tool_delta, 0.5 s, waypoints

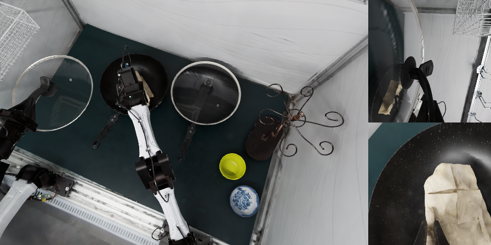R -245 820 418, -40 73 56, 91 27 31, 9. L -513 647 278, 18 16 97, -1 -99 17, 5. Camera 939, 0 95 30, 100 0 0

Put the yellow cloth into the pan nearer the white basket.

R481483547511501511491 L499512499494500500495
